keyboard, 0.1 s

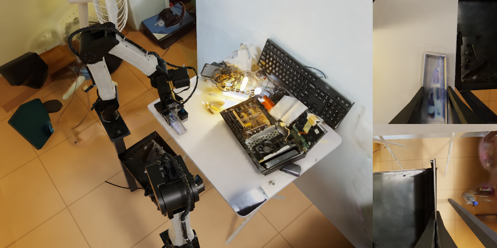R -13 1181 480, 36 89 28, 58 2 -81, 3. L -58 1107 791, 19 93 -30, -80 -3 -59, 43. Camera 1129, 0 82 57, 100 1 0

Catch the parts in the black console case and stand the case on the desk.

R> d1 r11 x3 L> d5 w7 x15
